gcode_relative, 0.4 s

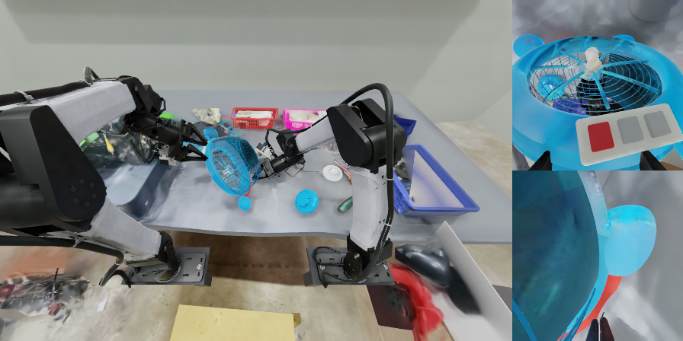R 313 16 17, -20 83 -52, 46 -39 -80, 0. L 291 175 191, 13 -70 -70, 99 17 1, 60. Camera -76 17 564, 61 -1 -79, 0 -100 1

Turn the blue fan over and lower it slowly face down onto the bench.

T1 G91 G1 X0.3 Y-0.7 Z0.2
T2 G91 G1 X-0.5 Y-0.8 Z-0.4 A0.4 B0.3 C-0.2 S60.2
